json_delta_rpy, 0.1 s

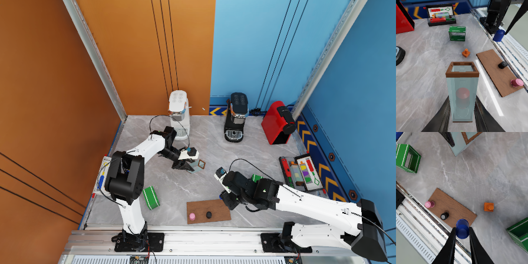R 154 -48 138, 32 38 -86, 64 -76 -10, 23. L 299 88 120, -20 -77 -61, -97 25 -1, 37. Camera -123 59 877, 64 1 -76, 1 -100 0

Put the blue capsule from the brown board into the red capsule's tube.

{"right": {"position": {"x": 19.1, "y": 6.4, "z": 13.2}, "rotation": {"roll": 2.6, "pitch": 1.7, "yaw": -1.0}, "grip": 0.00}, "left": {"grip": 0.00}}
